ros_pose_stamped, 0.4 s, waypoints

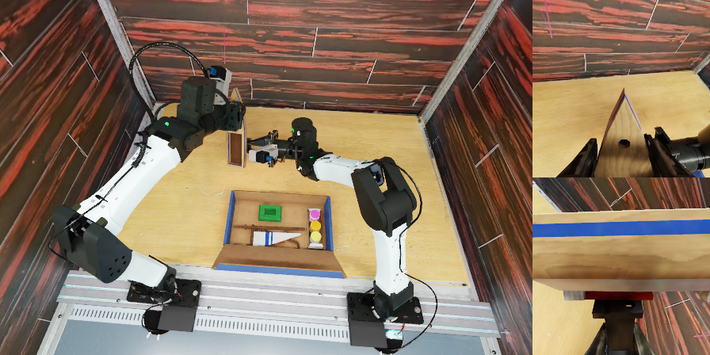R 401 106 194, 14 98 -14, 58 4 81, 20. L 409 134 342, 83 -34 -45, -27 -94 20, 46. Camera -159 16 883, 55 3 -84, 7 -100 1
right_pose: {position: {x: 0.4014, y: 0.1062, z: 0.1941}, orientation: {x: -0.276, y: -0.704, z: -0.637, w: 0.151}}
right_gripper: {position: 0.0197}
left_pose: {position: {x: 0.4092, y: 0.1343, z: 0.3416}, orientation: {x: 0.848, y: -0.066, z: 0.500, w: 0.159}}
left_gripper: {position: 0.0458}

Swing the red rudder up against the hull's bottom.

right_pose: {position: {x: 0.4043, y: 0.0608, z: 0.1854}, orientation: {x: -0.271, y: -0.705, z: -0.636, w: 0.157}}
right_gripper: {position: 0.0062}
left_pose: {position: {x: 0.4105, y: 0.1342, z: 0.3429}, orientation: {x: 0.847, y: -0.065, z: 0.503, w: 0.160}}
left_gripper: {position: 0.0283}
